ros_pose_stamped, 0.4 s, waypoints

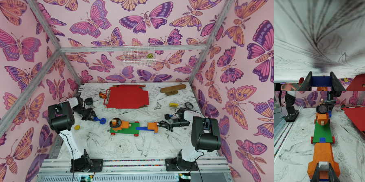R 230 -175 121, 5 95 -32, 100 -5 0, 15. L 328 324 20, -8 -50 -86, 96 -26 6, 32. Camera -107 -27 906, 63 0 -77, -1 -100 -1
right_pose: {position: {x: 0.2296, y: -0.1752, z: 0.1215}, orientation: {x: -0.590, y: -0.559, z: -0.422, w: 0.400}}
right_gripper: {position: 0.0151}
left_pose: {position: {x: 0.3283, y: 0.3243, z: 0.0197}, orientation: {x: 0.772, y: 0.578, z: -0.190, w: 0.184}}
left_gripper: {position: 0.0317}

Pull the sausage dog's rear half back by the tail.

right_pose: {position: {x: 0.2294, y: -0.1753, z: 0.1216}, orientation: {x: -0.590, y: -0.559, z: -0.422, w: 0.401}}
right_gripper: {position: 0.0143}
left_pose: {position: {x: 0.3217, y: 0.3242, z: 0.0177}, orientation: {x: 0.767, y: 0.583, z: -0.200, w: 0.177}}
left_gripper: {position: 0.0710}
